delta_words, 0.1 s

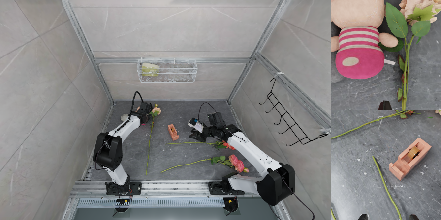R 168 691 390, -68 68 28, 40 3 92, 40. L -144 753 547, -2 83 55, 100 2 1, 0. Camera 889, 0 76 65, 100 0 0

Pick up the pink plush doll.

R left 2 up 5 away 4 tipaway 1 tipleft 1 L left 4 down 3 open 41
